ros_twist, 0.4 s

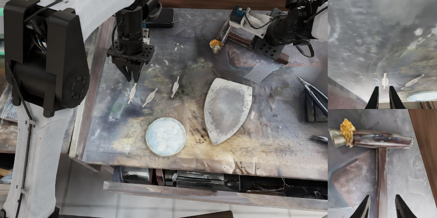R 505 -204 58, 52 17 -84, 81 -41 42, 38. L 385 124 34, -32 6 -95, -18 -98 -1, 17. Camera 56 -3 570, 41 6 -91, 7 -100 -4

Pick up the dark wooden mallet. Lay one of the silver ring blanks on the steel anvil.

right_twist: {linear: {x: -0.001, y: 0.000, z: -0.001}, angular: {x: 0.00, y: 0.00, z: 0.01}}
right_gripper: {position: 0.037}
left_twist: {linear: {x: 0.000, y: 0.000, z: 0.000}, angular: {x: 0.00, y: 0.00, z: 0.00}}
left_gripper: {position: 0.016}
